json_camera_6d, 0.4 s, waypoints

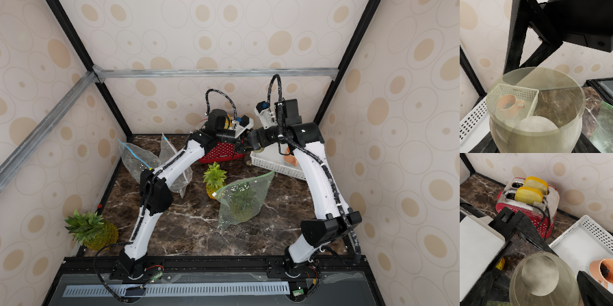R 115 -72 736, -37 -6 93, 86 -39 32, 92. L 111 -50 779, 98 16 10, -7 82 -57, 65. Camera 883, 1 -64 -77
{"right": {"position": [0.115, -0.072, 0.736], "rotation": [-0.340, -0.920, -0.195, 0.865, -0.387, 0.320], "gripper": 0.092}, "left": {"position": [0.111, -0.050, 0.779], "rotation": [0.173, -0.553, -0.815, -0.070, 0.818, -0.571], "gripper": 0.065}}

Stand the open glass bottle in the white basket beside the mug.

{"right": {"position": [0.117, -0.069, 0.747], "rotation": [-0.347, -0.922, -0.169, 0.873, -0.384, 0.302], "gripper": 0.052}, "left": {"position": [0.111, -0.050, 0.779], "rotation": [0.173, -0.553, -0.815, -0.070, 0.818, -0.571], "gripper": 0.048}}
